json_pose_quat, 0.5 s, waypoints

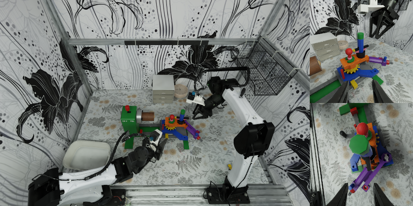R 342 -162 223, -6 56 -83, 93 -26 -24, 42. L 211 21 218, 76 -63 -17, -64 -77 1, 35. Camera -125 60 884, 64 -1 -77, -1 -100 0
{"right": {"position": [0.342, -0.162, 0.223], "rotation": [0.257, -0.781, -0.551, -0.144], "gripper": 0.042}, "left": {"position": [0.211, 0.021, 0.218], "rotation": [0.221, 0.719, -0.257, 0.607], "gripper": 0.035}}

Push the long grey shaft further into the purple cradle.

{"right": {"position": [0.288, -0.227, 0.141], "rotation": [0.468, -0.845, -0.249, -0.075]}, "left": {"rotation": [0.217, 0.720, -0.259, 0.606]}}
